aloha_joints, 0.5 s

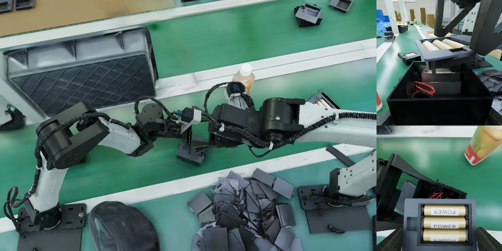R joints 74 89 81 -64 26 60, 166 -118 192, 50 14 -86, 18 -98 -5, 82. L joints -57 126 57 69 42 0, 189 -75 120, -15 -99 -1, -99 15 1, 83. Camera -148 7 884, 43 -1 -90, -7 -100 -2
[-0.986, 2.204, 0.987, 1.211, 0.731, -0.007, 0.88, 1.286, 1.554, 1.416, -1.120, 0.453, 1.040, 0.87]

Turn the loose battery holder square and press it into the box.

[-0.986, 2.204, 0.987, 1.211, 0.731, -0.007, 0.64, 1.182, 1.381, 1.222, -0.860, 0.232, 0.474, 0.74]
